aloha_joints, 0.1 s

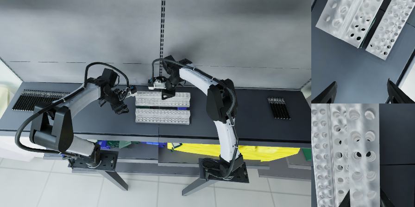R joints 36 128 110 -62 -15 -55, 361 2 91, -1 33 -95, 100 4 0, 32. L joints -12 79 52 -45 18 46, 270 201 107, 22 -36 -91, -87 -49 -1, 74. Camera -187 13 855, 54 3 -84, 8 -100 2
[-0.204, 1.384, 0.902, -0.787, 0.322, 0.806, 0.81, 0.621, 2.230, 1.922, -1.081, -0.267, -0.960, 0.34]

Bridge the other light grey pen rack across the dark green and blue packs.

[-0.204, 1.384, 0.902, -0.787, 0.322, 0.806, 0.82, 0.621, 2.229, 1.920, -1.081, -0.267, -0.960, 0.00]
